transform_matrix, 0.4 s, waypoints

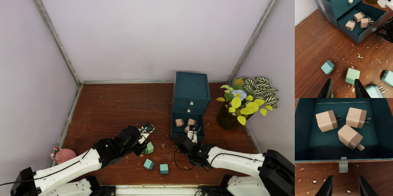R 242 -169 59, 68 -10 -73, -16 -99 -1, 38. L 215 66 176, 59 -50 -63, -73 -66 -16, 34. Camera -122 48 893, 63 1 -78, 1 -100 0
right matrix: 0.720 -0.156 0.676 0.242 -0.118 -0.988 -0.103 -0.169 0.684 -0.006 -0.730 0.059; gripper: 0.038
left matrix: 0.341 -0.734 0.588 0.215 -0.557 -0.661 -0.502 0.066 0.757 -0.156 -0.634 0.176; gripper: 0.034

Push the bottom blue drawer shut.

right matrix: 0.731 -0.135 0.669 0.276 -0.104 -0.991 -0.086 -0.168 0.675 -0.006 -0.738 0.050
left matrix: 0.263 -0.766 0.587 0.264 -0.498 -0.628 -0.598 0.027 0.827 -0.135 -0.546 0.224; gripper: 0.016
